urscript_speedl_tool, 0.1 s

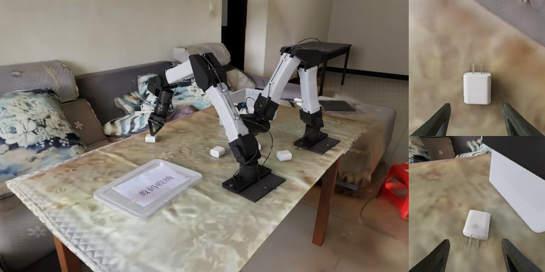R 145 510 1254, -45 45 77, 86 -2 51, 72. L -214 502 1246, -33 95 2, 12 2 99, 70. Camera 553, 0 39 92, 100 0 0

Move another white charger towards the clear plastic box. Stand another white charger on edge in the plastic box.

speedl(in_tool([0.000, 0.000, 0.000, 0.04, 0.03, 0.00]), a=5) # right
rq_move(56) # right
speedl(in_tool([0.000, 0.000, 0.000, 0.00, 0.00, 0.00]), a=5) # left
rq_move(57) # left
